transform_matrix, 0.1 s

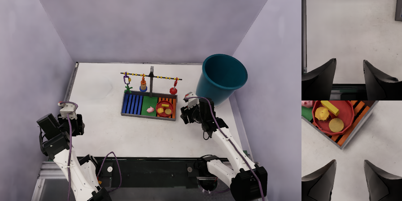R 283 -198 135, 64 41 -64, 54 -84 0, 48. L 186 365 204, 76 0 -64, 0 -100 0, 47. Camera -116 20 987, 49 -2 -87, 0 -100 2
right matrix: 0.540 0.544 0.642 0.283 0.352 -0.839 0.415 -0.198 0.765 0.002 -0.644 0.135; gripper: 0.048
left matrix: 0.645 -0.002 0.764 0.186 0.000 -1.000 -0.003 0.365 0.764 0.002 -0.645 0.204; gripper: 0.047

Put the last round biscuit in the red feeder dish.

right matrix: 0.641 0.375 0.669 0.236 0.245 -0.927 0.285 -0.256 0.727 -0.019 -0.686 0.145
left matrix: 0.645 -0.003 0.764 0.186 0.000 -1.000 -0.004 0.365 0.764 0.003 -0.645 0.204
